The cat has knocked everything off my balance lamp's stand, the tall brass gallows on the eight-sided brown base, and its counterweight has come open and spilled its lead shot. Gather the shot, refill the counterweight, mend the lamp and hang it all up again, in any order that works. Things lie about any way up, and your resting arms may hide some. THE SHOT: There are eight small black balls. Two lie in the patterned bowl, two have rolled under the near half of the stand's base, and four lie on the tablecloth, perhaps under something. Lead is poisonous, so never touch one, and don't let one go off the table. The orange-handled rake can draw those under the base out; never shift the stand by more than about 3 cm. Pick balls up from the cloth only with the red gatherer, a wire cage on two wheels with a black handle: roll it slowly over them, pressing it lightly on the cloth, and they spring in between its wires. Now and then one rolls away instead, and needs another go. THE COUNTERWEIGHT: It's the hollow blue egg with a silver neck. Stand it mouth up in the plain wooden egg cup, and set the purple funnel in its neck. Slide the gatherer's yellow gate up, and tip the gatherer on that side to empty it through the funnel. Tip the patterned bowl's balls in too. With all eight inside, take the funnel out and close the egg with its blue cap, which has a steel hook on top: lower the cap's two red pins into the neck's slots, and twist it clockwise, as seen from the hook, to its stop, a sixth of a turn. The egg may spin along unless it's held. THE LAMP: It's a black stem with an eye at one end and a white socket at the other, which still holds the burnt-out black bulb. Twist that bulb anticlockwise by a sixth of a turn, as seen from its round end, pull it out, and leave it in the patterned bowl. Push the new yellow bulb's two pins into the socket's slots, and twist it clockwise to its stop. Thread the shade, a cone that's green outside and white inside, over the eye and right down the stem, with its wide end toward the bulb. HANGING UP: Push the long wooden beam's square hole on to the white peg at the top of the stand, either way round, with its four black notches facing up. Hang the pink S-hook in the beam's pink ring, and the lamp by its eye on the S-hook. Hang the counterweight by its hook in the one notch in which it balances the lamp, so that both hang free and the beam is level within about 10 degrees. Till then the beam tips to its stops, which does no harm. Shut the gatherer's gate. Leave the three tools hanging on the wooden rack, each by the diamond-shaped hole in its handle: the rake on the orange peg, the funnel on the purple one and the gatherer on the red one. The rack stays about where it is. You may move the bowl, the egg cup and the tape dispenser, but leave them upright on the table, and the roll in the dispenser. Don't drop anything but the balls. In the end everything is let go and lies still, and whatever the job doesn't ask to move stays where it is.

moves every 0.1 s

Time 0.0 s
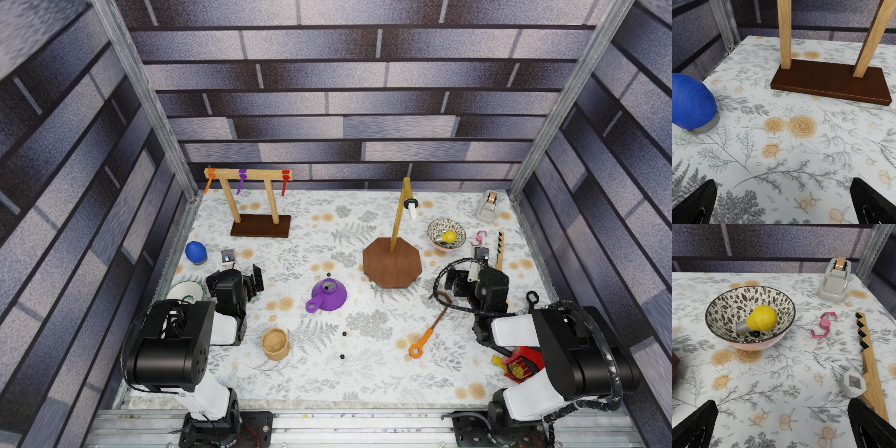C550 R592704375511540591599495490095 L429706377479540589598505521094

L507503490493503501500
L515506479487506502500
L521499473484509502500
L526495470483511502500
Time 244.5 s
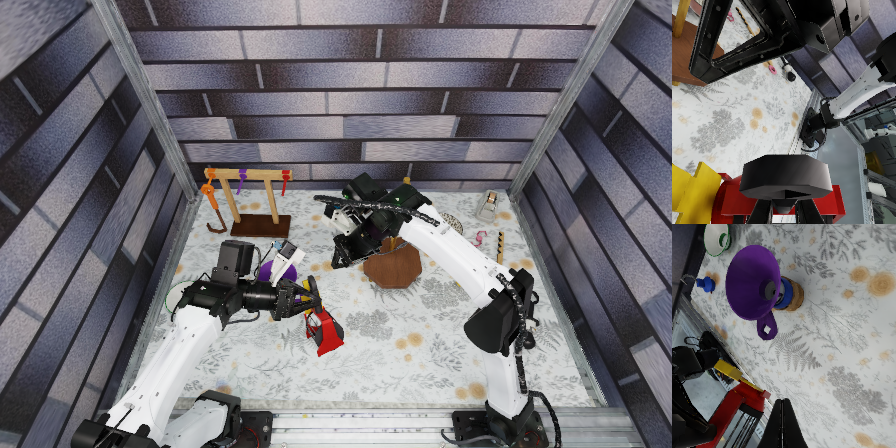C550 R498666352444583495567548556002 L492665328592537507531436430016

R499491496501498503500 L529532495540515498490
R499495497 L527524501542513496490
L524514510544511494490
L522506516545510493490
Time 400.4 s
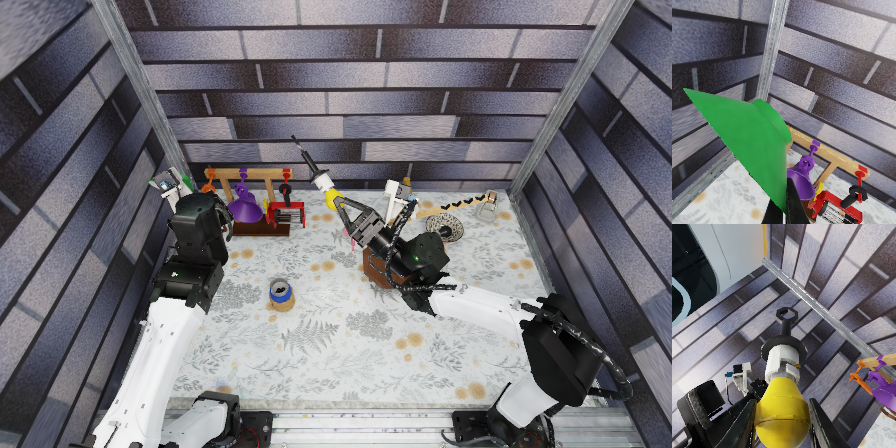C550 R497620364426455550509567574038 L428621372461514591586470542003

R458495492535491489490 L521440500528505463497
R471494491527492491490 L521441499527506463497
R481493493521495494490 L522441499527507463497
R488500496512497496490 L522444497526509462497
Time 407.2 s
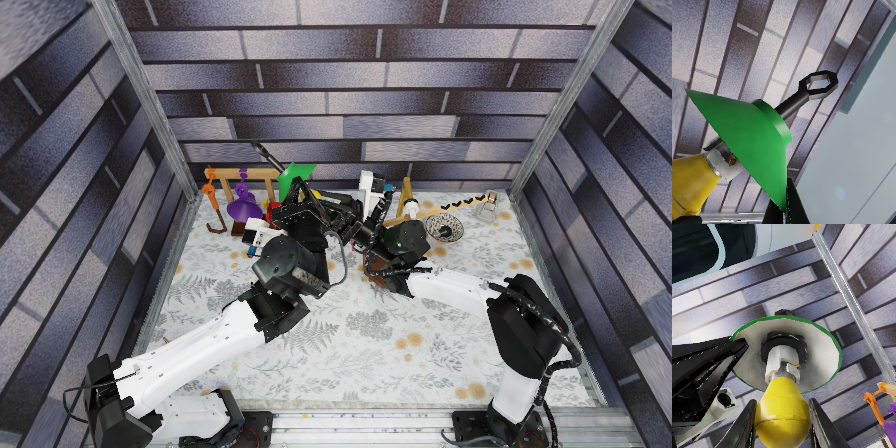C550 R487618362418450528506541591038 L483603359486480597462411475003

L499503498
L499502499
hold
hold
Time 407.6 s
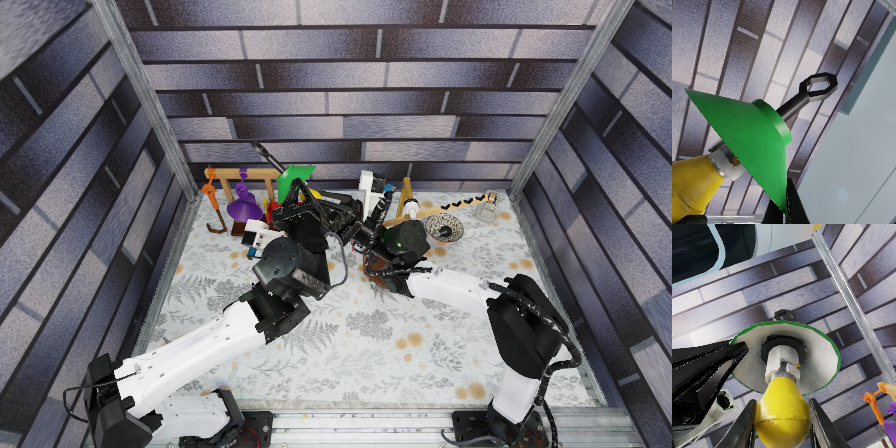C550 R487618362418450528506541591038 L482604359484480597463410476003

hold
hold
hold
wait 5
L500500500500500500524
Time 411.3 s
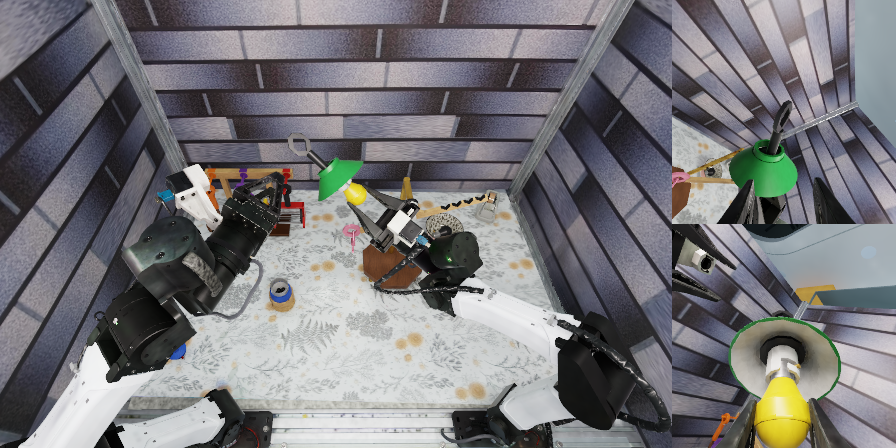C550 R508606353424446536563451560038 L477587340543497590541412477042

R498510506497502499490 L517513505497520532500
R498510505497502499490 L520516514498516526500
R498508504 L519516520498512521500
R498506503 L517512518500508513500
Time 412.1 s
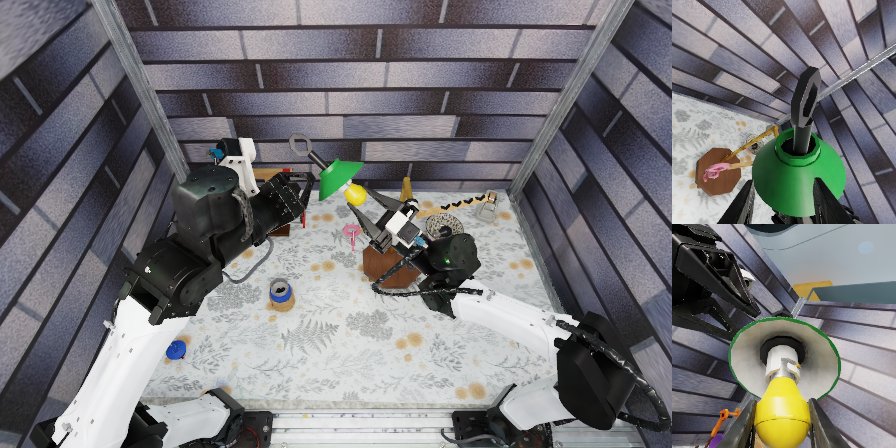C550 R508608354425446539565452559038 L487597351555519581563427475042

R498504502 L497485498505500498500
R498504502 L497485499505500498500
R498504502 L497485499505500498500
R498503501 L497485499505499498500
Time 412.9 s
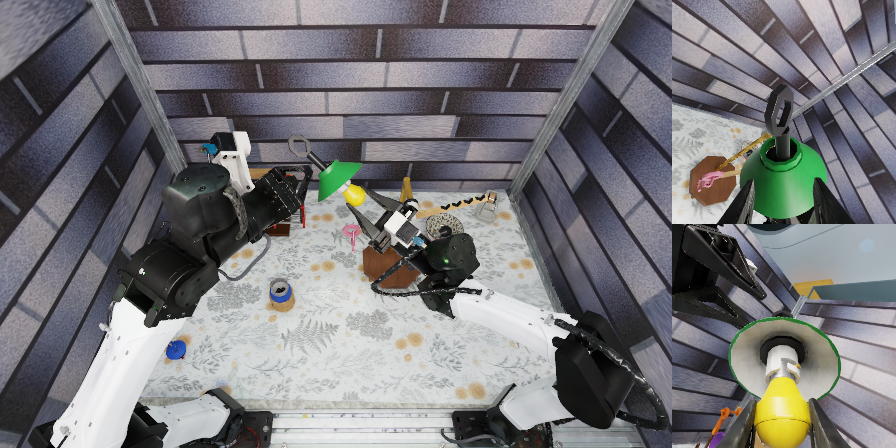C550 R507608354425447539565452560038 L486592351555514582562427471042

hold
L500502500
L500502500
L500502500
L500502500
L500502500
L500502500
L500502500
L500502500
L500502500
L500502500
L500502500
L500502500
L500502500
L504502507502500498500
L508500514505500495500
L514505523505500494500
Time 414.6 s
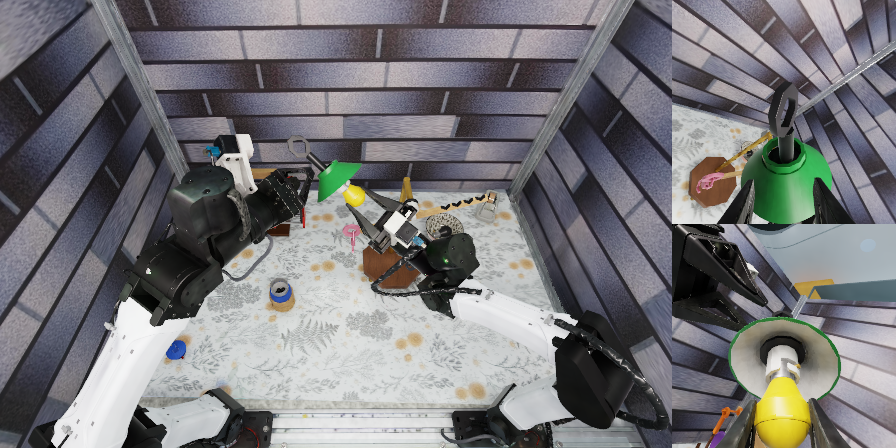C550 R507609354424447539564452560038 L487595353556513582561427470042

L517506529506500493500
L516498525505500493500
L513492521505500494500
L508486512504500495500
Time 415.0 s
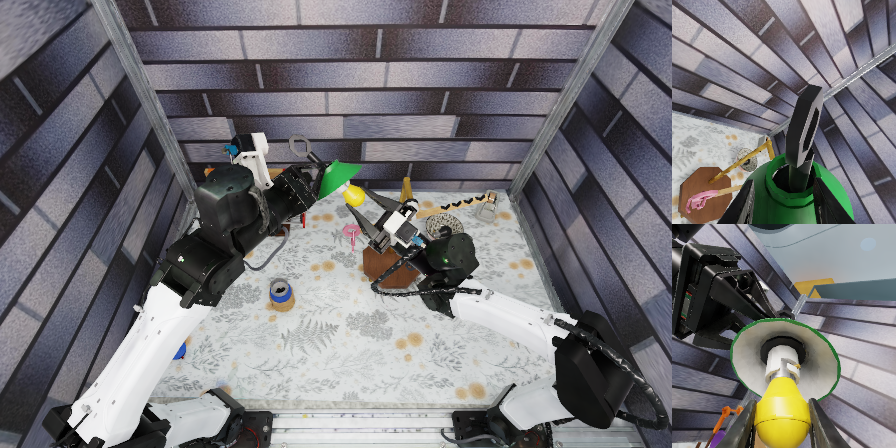C550 R507609354424448539564452560038 L491598359556509583560426468042

L505488506503500496500
R500498499 L503489504502500496496
R500498499 L502490503502500496500
R501498499 L502490503502500496493
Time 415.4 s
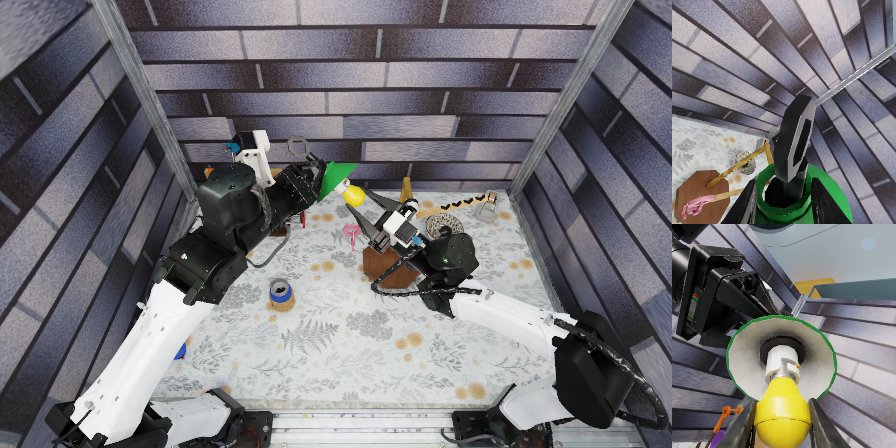C550 R507609354424448539564452560038 L492597360556508583559426467037

R501498499 L502491503502500497495
L502492503501500497492
L502494502501500498494
L501496500501500498492
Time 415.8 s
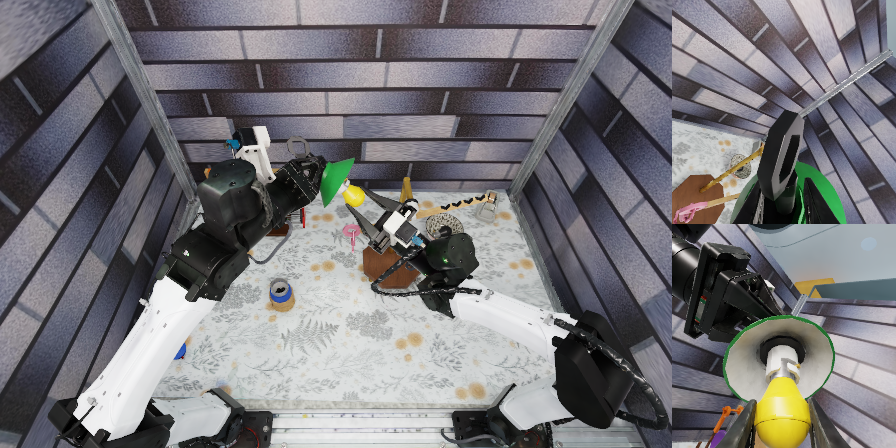C550 R507609354424448539564452560038 L492595361556506583557425467027

L501499500500500499495
L500500499500500501474
L499501499500500502476
L500502499500500502487
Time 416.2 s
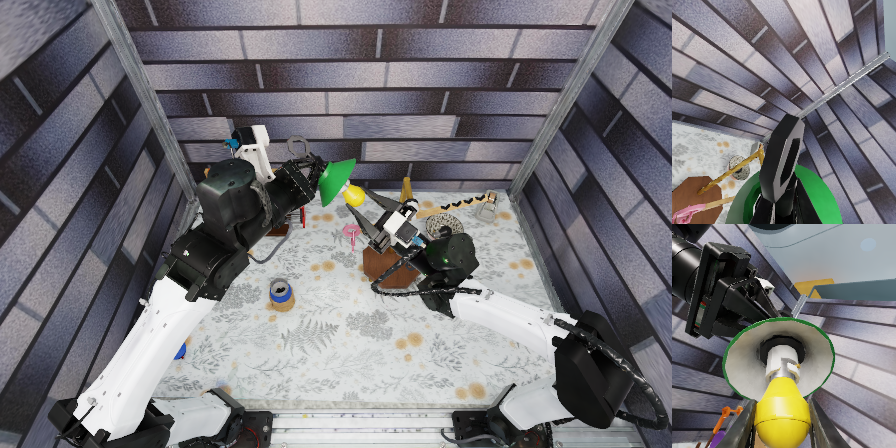C550 R507609354424447539564452560038 L492595361556505583557425467014

L500501499500500502487
L500501499500500502487
hold
hold
hold
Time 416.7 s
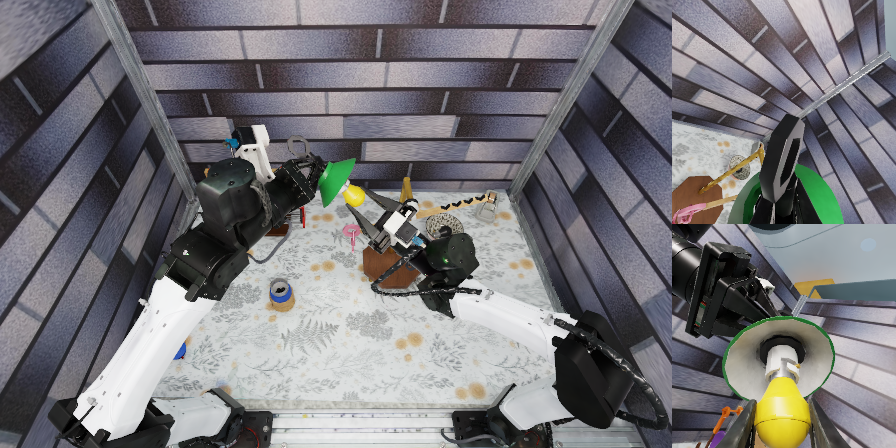C550 R507609354424447539564452560038 L492594361556505583557425467014

hold
L499502500
L499502500
L499502500
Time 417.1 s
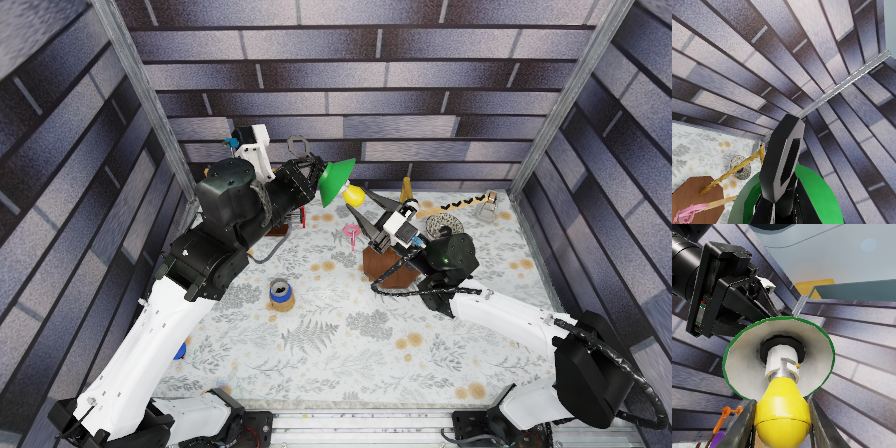C550 R507609354424448539564452560038 L492594361556505583558426466013

hold
hold
hold
L500502500
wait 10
R500500500496495502490
R499501499491490503490
R499501499488488504490
R498500497487486504490
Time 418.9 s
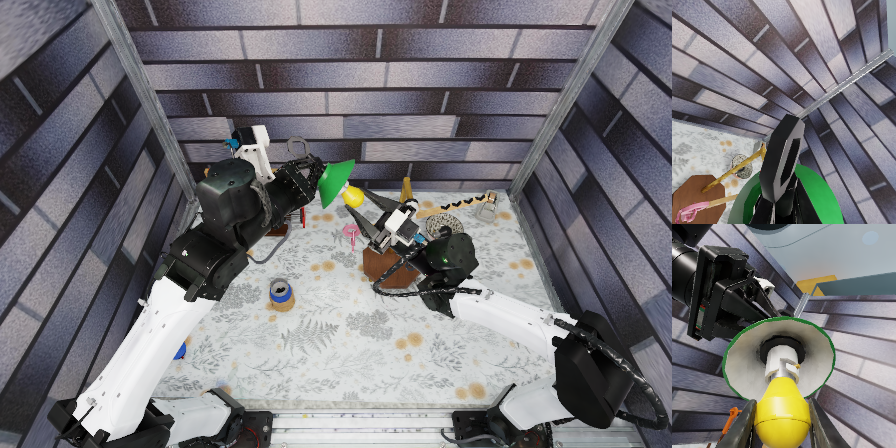C550 R507609354423448538562456565038 L492595361555507583558425467013

R499499498487486504490
R500497498487486505490 L501498500
R500496497489488505490 L501497499
R499496497492490504490 L501496499
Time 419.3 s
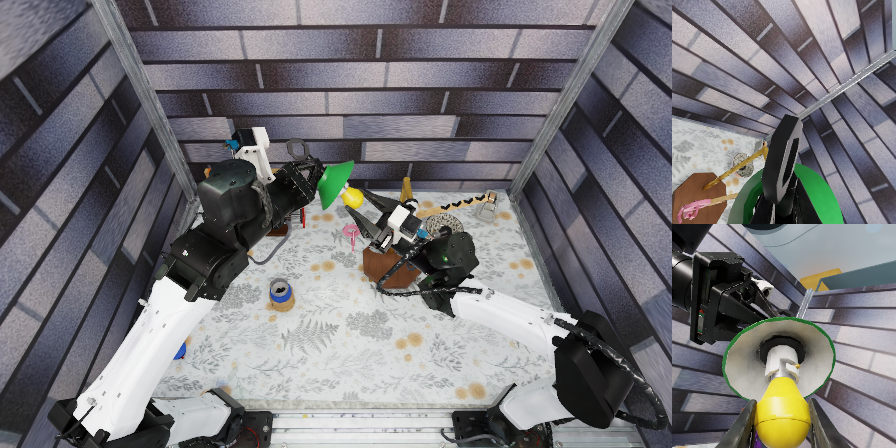C550 R507610354422450538559461571038 L492596361555508583558425469014

R500495497493492504517 L501496499
R500495497495493503517 L501496499
R500495497495493503516 L501496499
R499498499498496501500 L500493499502500497490
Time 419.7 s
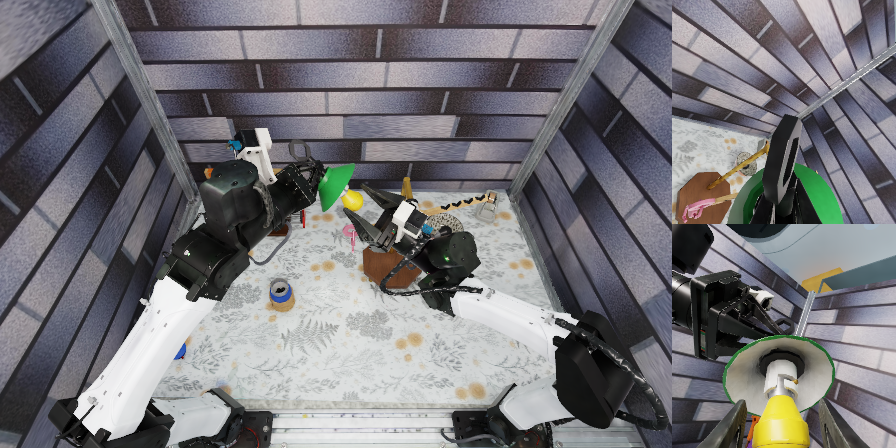C550 R507608353422448535556467576053 L492597361555509583560427468013

R499502501 L499492499502500497490
R499504502 L499492499502500497490
R499504503 L499493499501500497490
R498504503 L499494499
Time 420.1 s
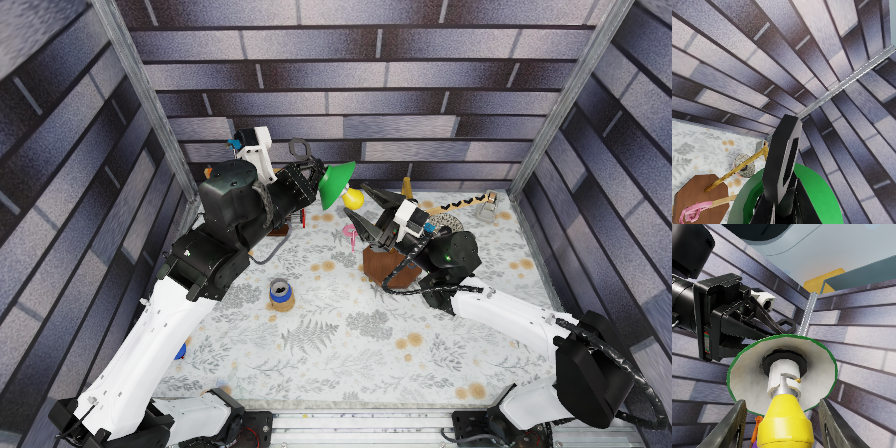C550 R507608353422448534555468577053 L492596361556507583559427466013

R499504503 L499496499
R498504502 L499496499
R498503502 L500497499
R498504502 L500498499
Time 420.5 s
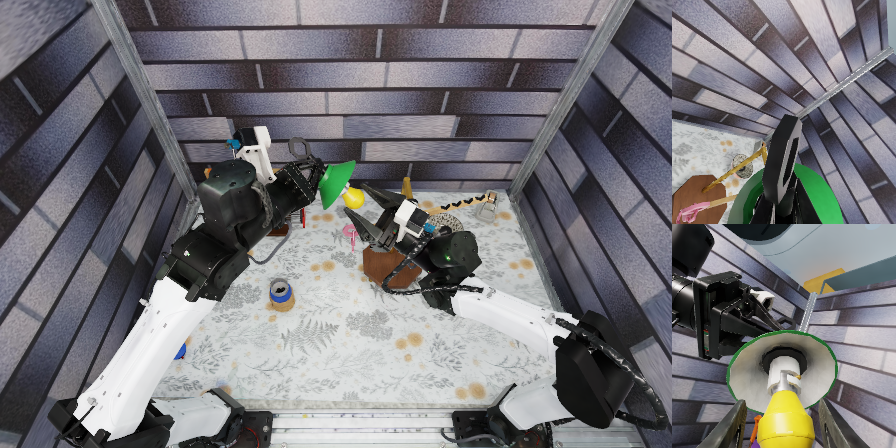C550 R507608353422448534555468577053 L492596361556506583558426466013

R498503502 L500498499
R499503502 L499498500
R499503502 L499498500
R499502501 L499498500
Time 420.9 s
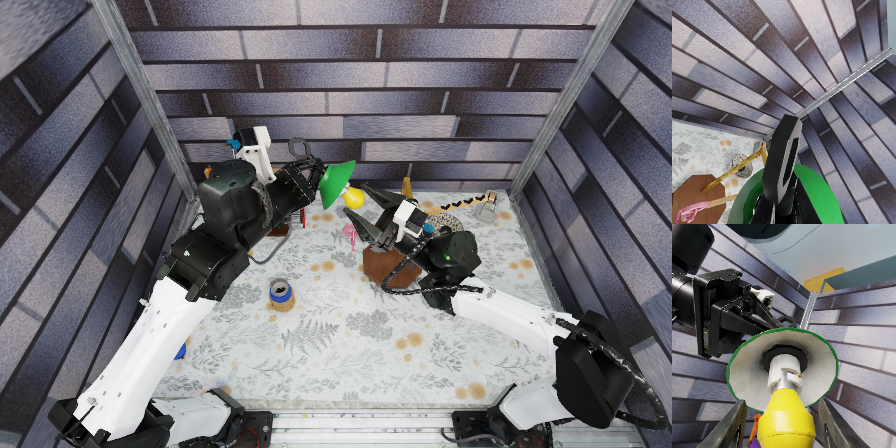C550 R507608353422448534555467577053 L492596361556506583558426466013

R499502502 L500498499
R499502501 L500498499
hold
hold
hold
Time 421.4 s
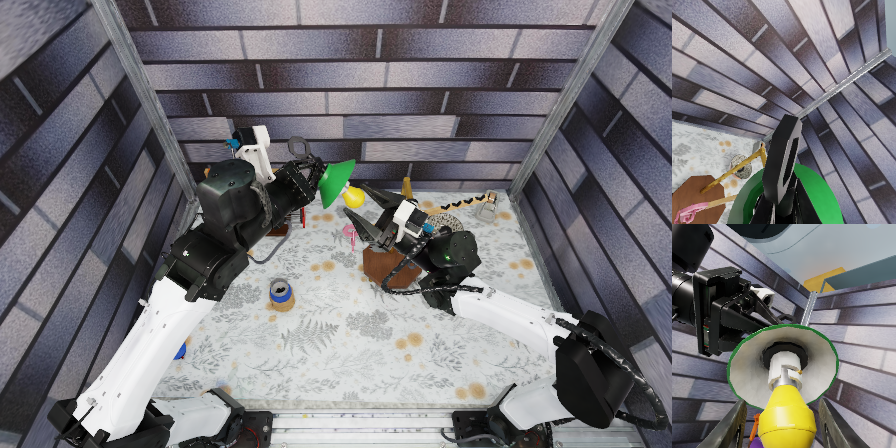C550 R507608353422448534555467577053 L492595361556506583558426466013

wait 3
R508506496
R516511490500499500500
R523517487 L507507496505504507490
R529514484501498501500 L514514492509509513490
R529492484502497502500 L523534487513514520490
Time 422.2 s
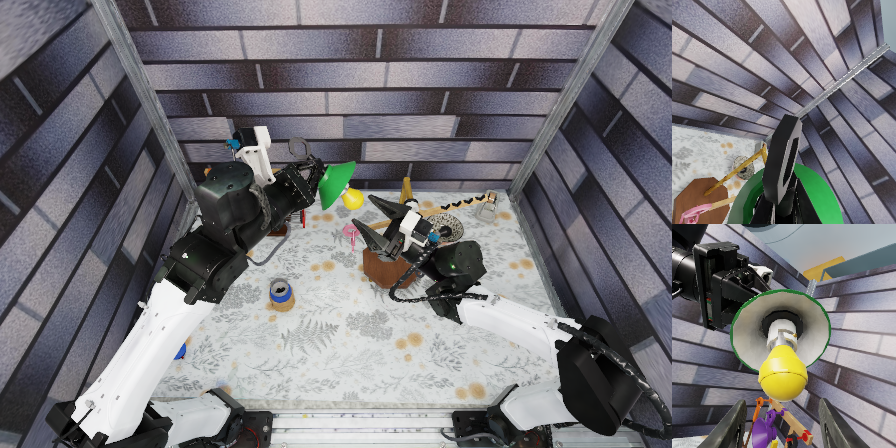C550 R512616353421452538556469577053 L493596360558505581560430461013

R528475485502497502500 L532553485515519525490
R524463486502497502500 L534569484516520525490
R520459489501497501500 L534576484516521524490
R515465492501497501500 L530576485517520521490
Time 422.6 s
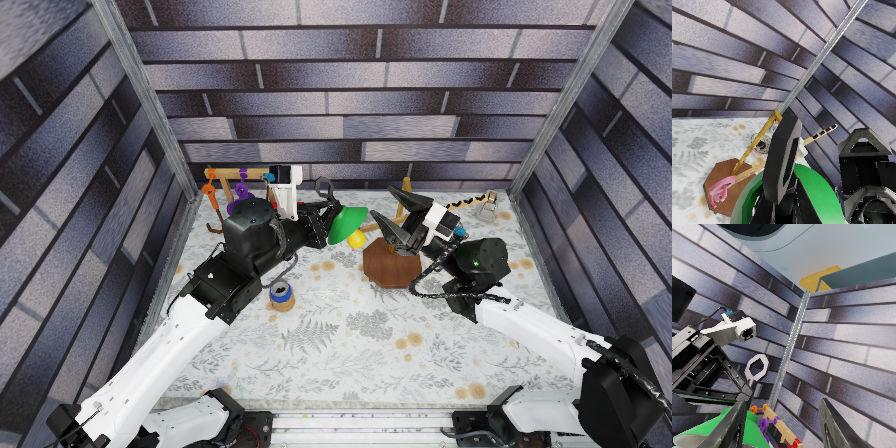C550 R519606351422449536557468576053 L501619355569513571566450444013

R513475495501498500500 L527569485519519518490
R508489496 L524568487520519515490
R504494496 L522570489520519514490
R503494493 L519571491520519513490
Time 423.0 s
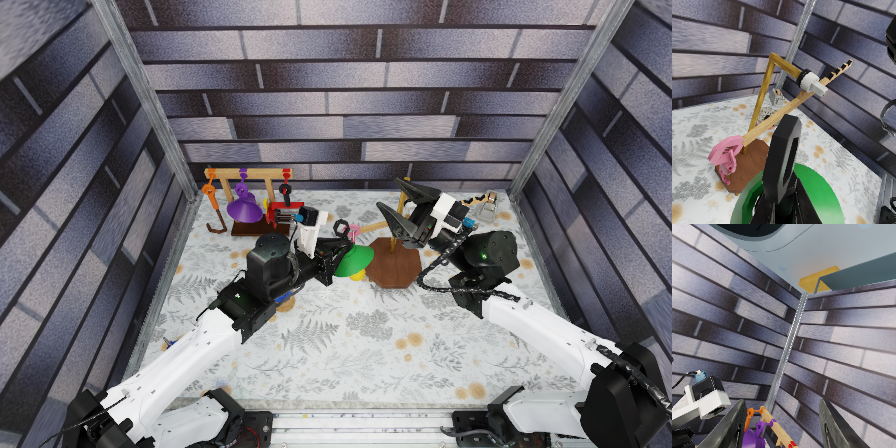C550 R521604352422450537557468576053 L507645352578518560562469428013

R503492492 L518569492521519512490
R504491492 L516571496521520512490
R504491492 L513571499521520511490
R504491493 L509566505520519509490
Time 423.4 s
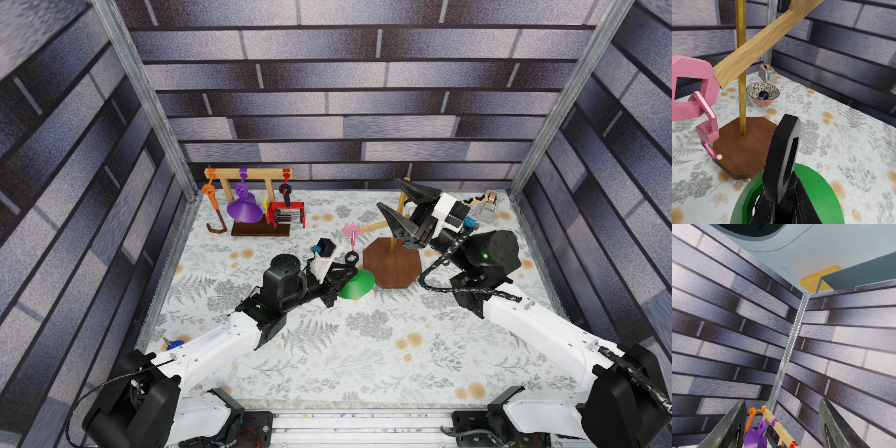C550 R521603351421450536556468577053 L511670352585522548552486415013

R503493494 L507561507519518508490
R501497497 L506545511515515505490
L505534513511512503490
L503517514508509501490
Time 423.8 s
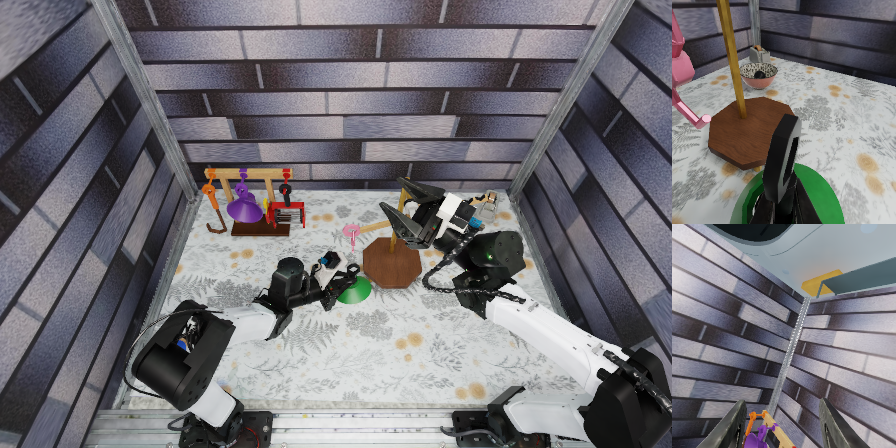C550 R522601350421449535555467577053 L511688358588524541543496410013

L503505516506506500490
L503497511505504499490
L502499503503504500490
L501507497501504501490
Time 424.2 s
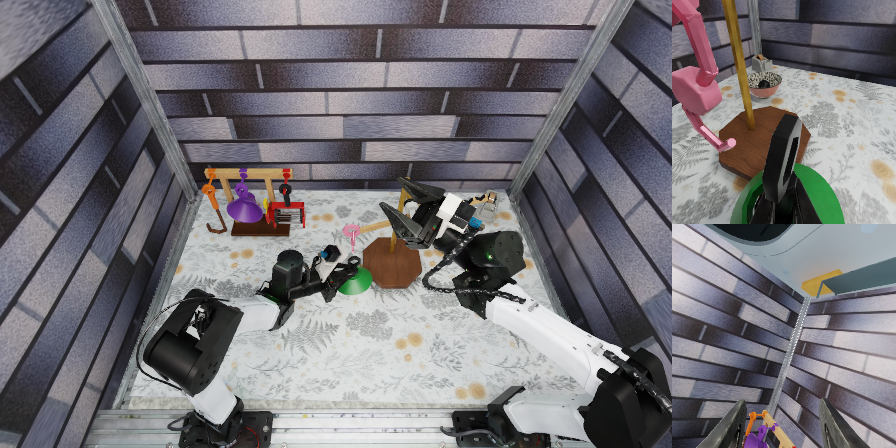C550 R522601350421449535555467577053 L512685362589520540541500409013

L500511496499503502490
L500511496499503502490
L500511497
L500510497
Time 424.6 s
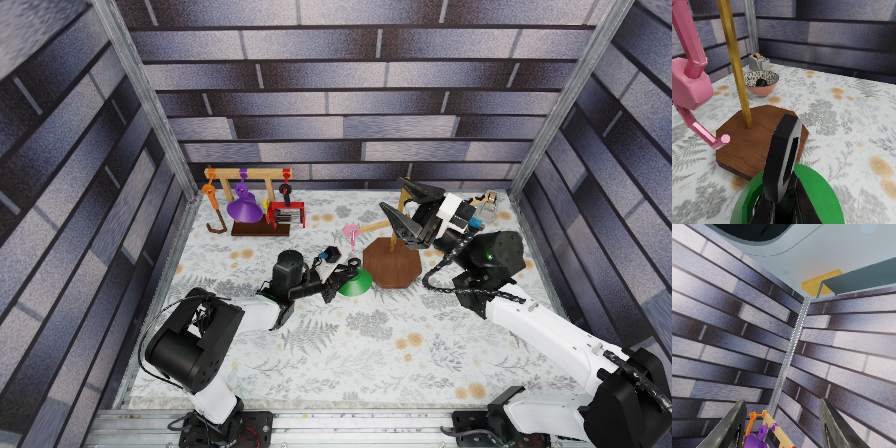C550 R522601350421449535555467577053 L512687362590521539539501408013

L500507497
L500504498
L500502498
L499503499
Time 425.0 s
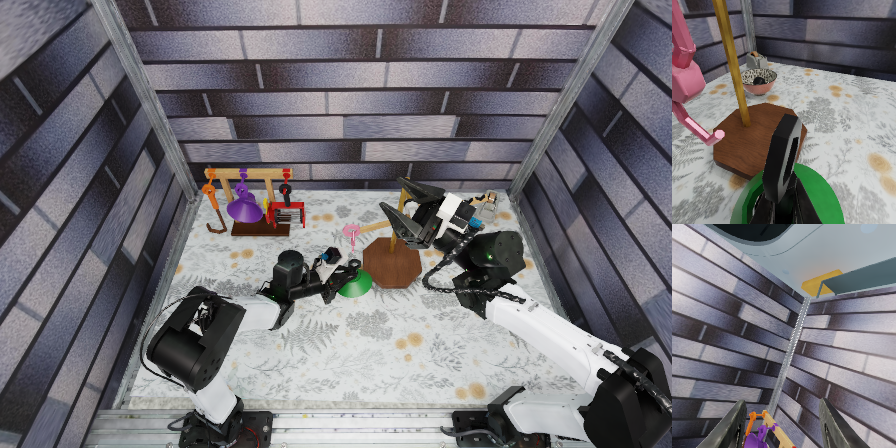C550 R522601350421449535555467577053 L512687361590522538538501408013

L499502499
L499502499
L499502499
L499502499
L499502499
L499502499
L499502499
L499502499
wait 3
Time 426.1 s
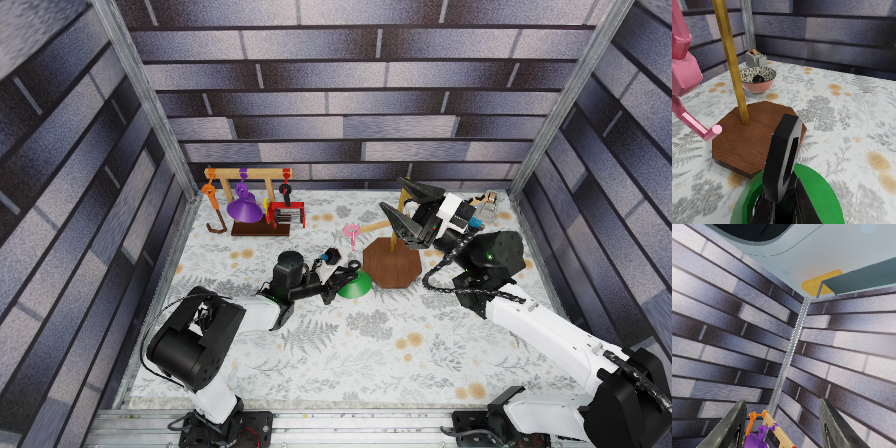C550 R522601350421449535555467577053 L512688361590522537538500408013

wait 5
L499499501509499505490
L499500502517498511490
L498500502524498516490
L497498503529498518490
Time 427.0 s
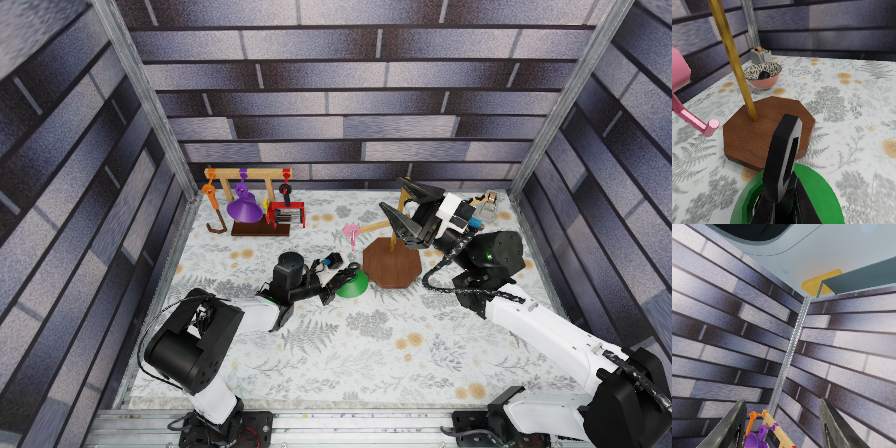C550 R522601350421449535555467577053 L511689361587525542539516409013

L500497502531499519490
L500498503531499520490
L501497504531499519490
L500494504531499519490
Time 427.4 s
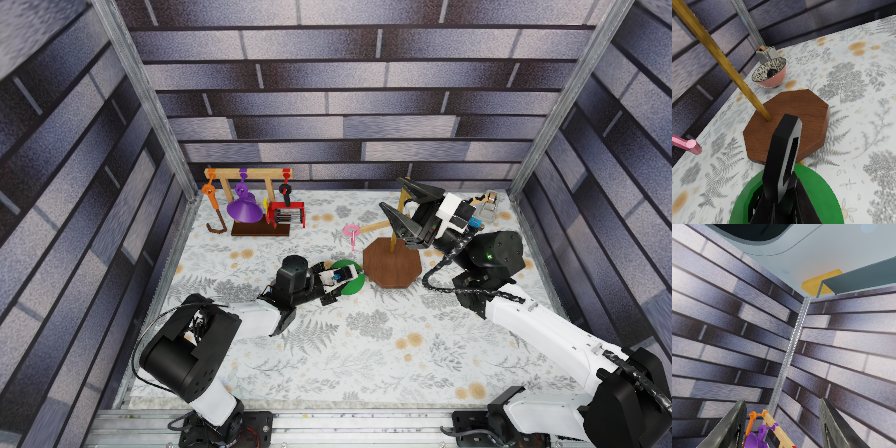C550 R522601350421449535555467577053 L511690361583529548532546417013

L500494502526499515490
L501493501521500511490
L501493501514500506490
L502491502510499503490
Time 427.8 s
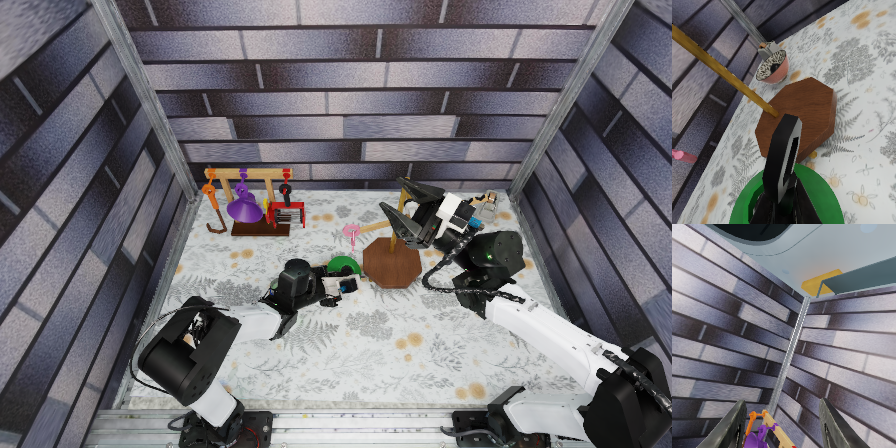C550 R522601350421449535555467577053 L511691361580530552525562426013

L502490502507499501490
L503489501506500500490
L503489501505500499490
L503489501505500499490
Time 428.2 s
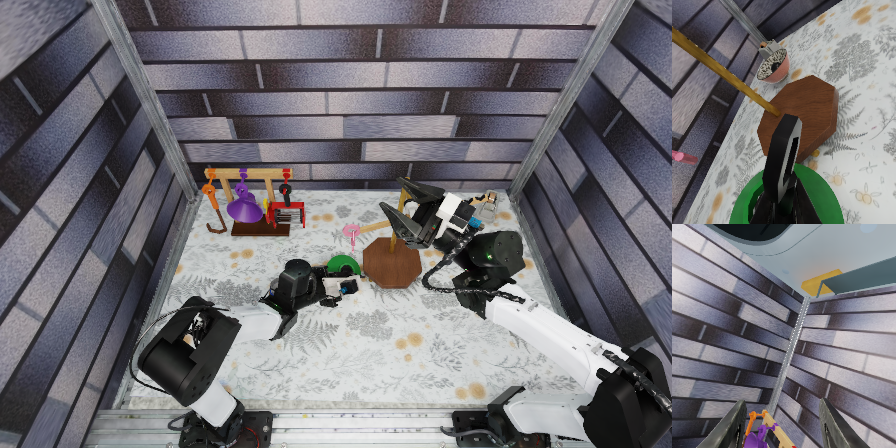C550 R522601350421449535555467577053 L511690361580530553524564427013

L503490501504500499490
L502491501503500499490
L501494501
L501496501
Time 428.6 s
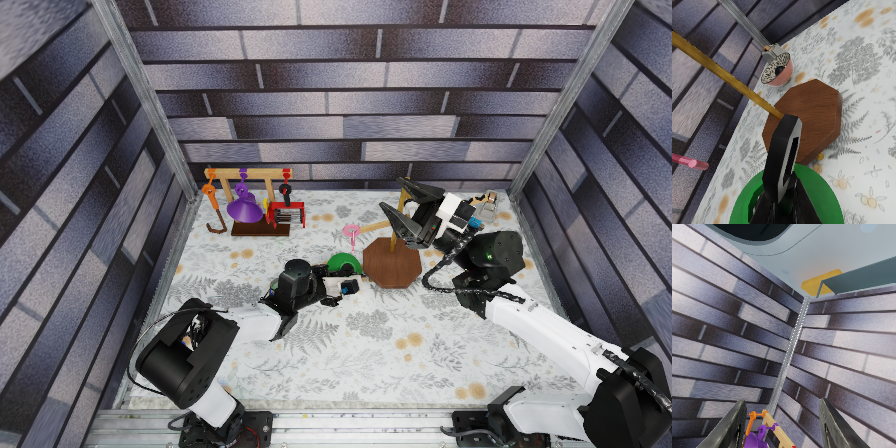C550 R522601350421449535555467577053 L511689361580528554525566429013

L501498501
hold
hold
L502497501509502500490
L503495501517504500490
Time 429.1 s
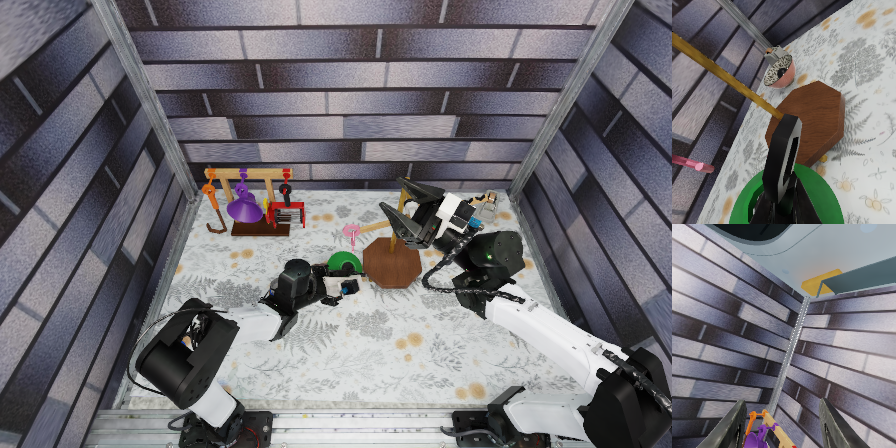C550 R522601350421449535555467577053 L512687362580525554525569432013

L502497501523504500490
L500506499523505502490
L499509497518504502490
L498505497514503502490
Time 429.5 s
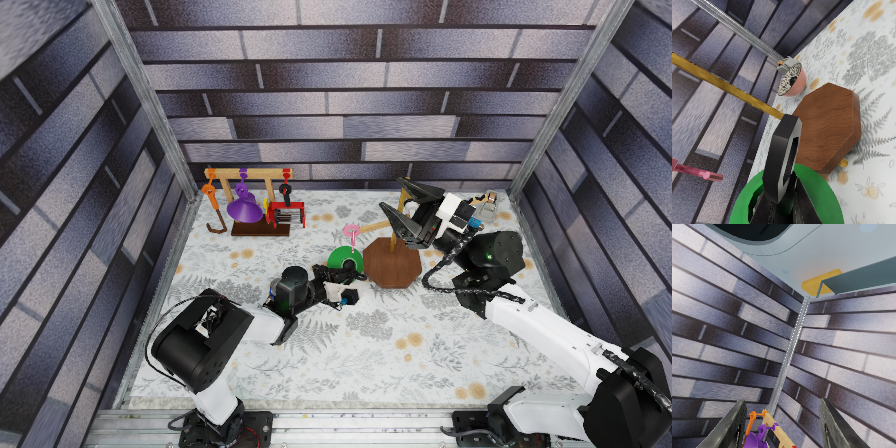C550 R522601350421449535555467577053 L512687362582514556522582447013

L498502497509503501490
L498504498505502501490
L499509498
L499513497
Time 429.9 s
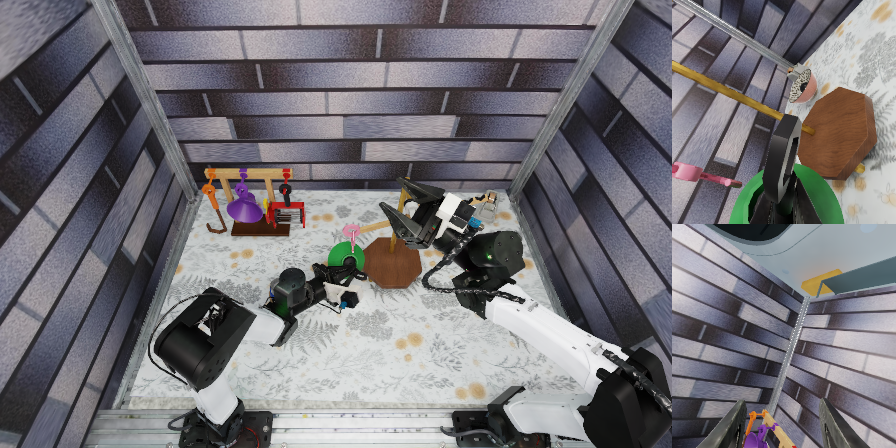C550 R522601350421449535555467577053 L512684362582508556522586454013

L498515497497501502490
L498515498496501502490
L498514497496501502490
L499509498
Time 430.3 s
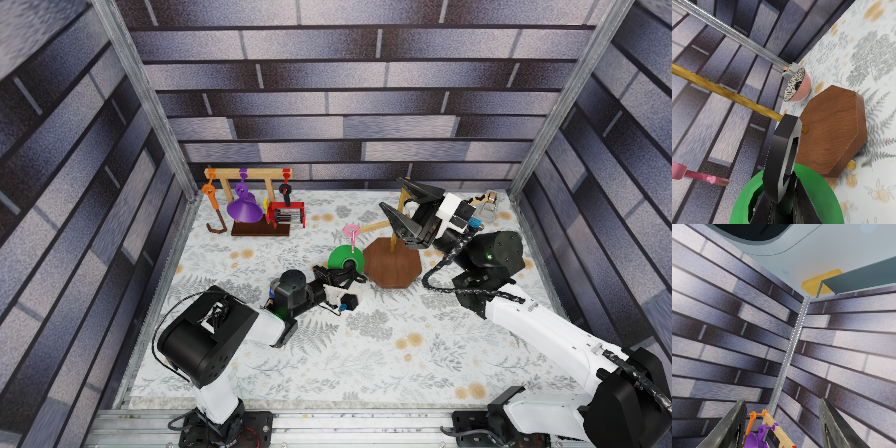C550 R522601350421449535555467577053 L512687361583511555521585452013

L499505499
L499503500
L499502501
L499502501
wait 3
R497501501498502493500 L500499500495500498490
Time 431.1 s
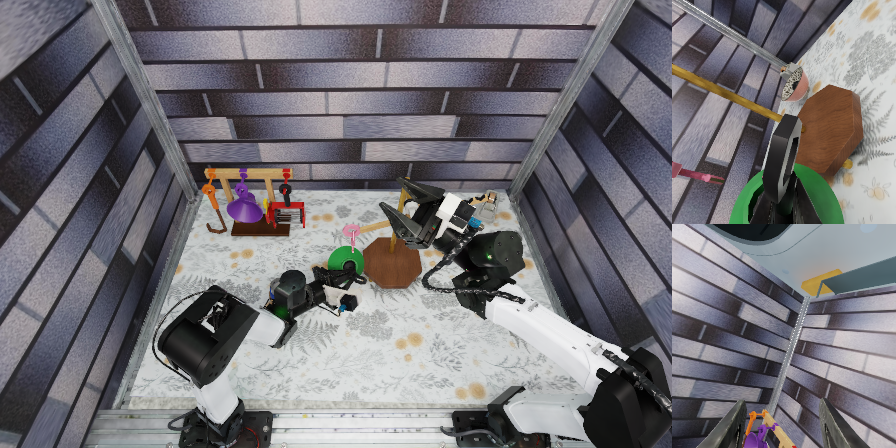C550 R522602350421449535555467577053 L512687361583511554520585451013

R494503501496504486500 L501496501491500495490
R493515498494505481496 L501495501487500494490
R494521490495505479500 L501492501486500492490
R494540488496504479486 L502488501485500491490
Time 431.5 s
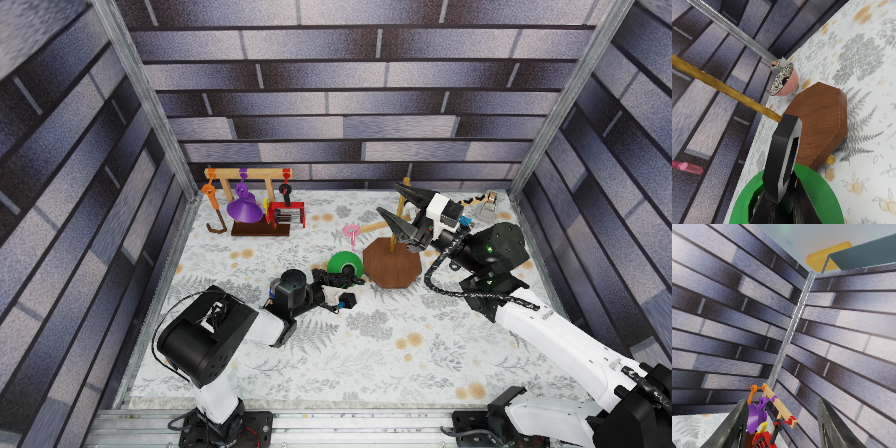C550 R521607351417465542554463575048 L511691361583517553522577441013

R491557489496504479488 L503484502485500490490
R489577492495502479485 L505484502481500489490
R488584493494501480490 L505486502476499488490
R490582492496500481486 L504489500472499487490
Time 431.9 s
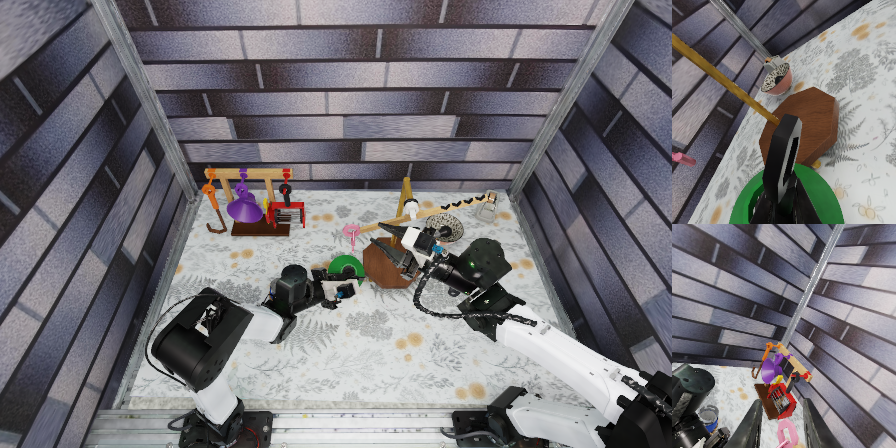C550 R518632349412487546547459578029 L512691361584521550528562427013

R491576491499499483491 L503492499470499487490
R493573490501498484487 L502490500476499488490
R494574490501497484491 L502486501483500490490
R495573488501495484489 L503483502491500492490
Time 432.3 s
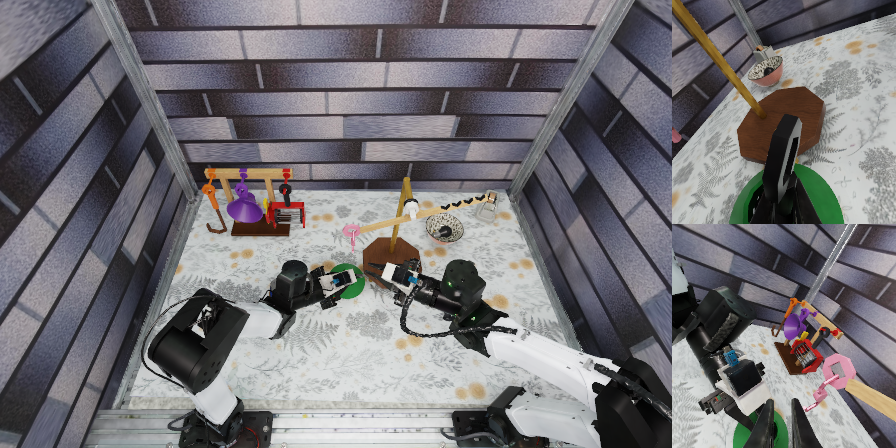C550 R516661346411509545537456582012 L511693360584527546533541415013

R495569486502492484493 L503480502497500494490
R495565493501491484490 L504480502500500495490
R495563500500490483495 L504479502501501495490
R493550510499490487500 L504480503502501496490
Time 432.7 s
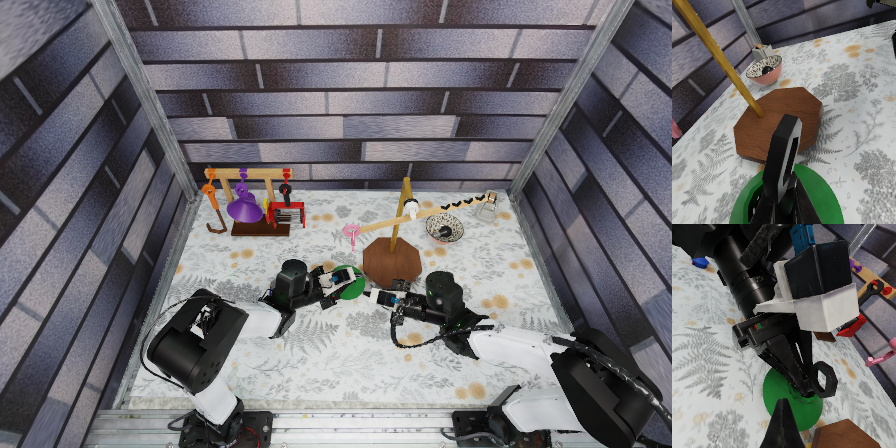C550 R516687345413530539523455586000 L511693360585527545534537414013

R492539518498491490500 L504480503502501496490
R490518520501493496500 L503482503503500496490
R487502517505494501500 L502489502
R489493507505494504500 L501496500
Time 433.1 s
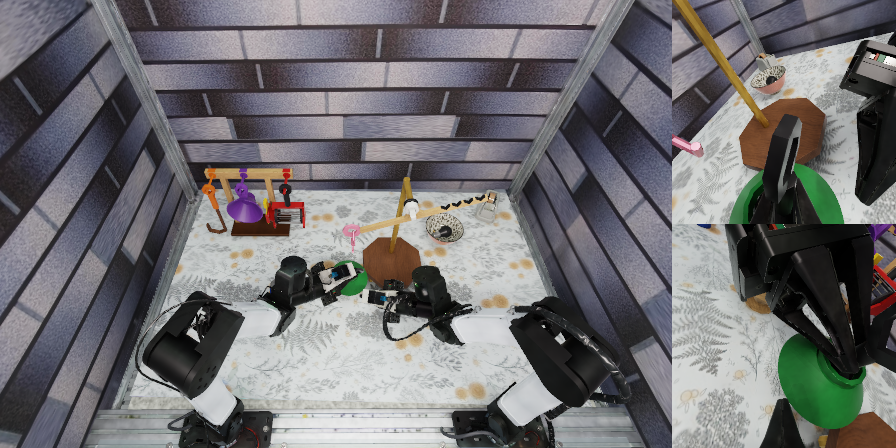C550 R515699350415540536517456588000 L512689361586524545535537414013

R492489503505495505500 L500498501
R493485502504495505500 L501498501
R493484502504496505500 L500498500
R494486502503496504500
